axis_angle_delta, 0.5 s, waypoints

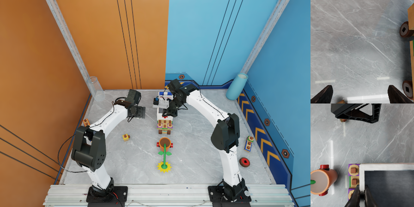R 380 11 166, 3 51 -86, 100 -6 0, 6. L 413 184 136, 51 -4 -86, -7 -100 1, 85. Camera -135 58 871, 65 1 -76, 0 -100 -1

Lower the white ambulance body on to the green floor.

right position: 0.2 -0.2 -0.9; rotation: -0.85 0.20 -0.49 0.7; gripper: 0.0
left position: 0.0 0.0 0.0; gripper: 8.4
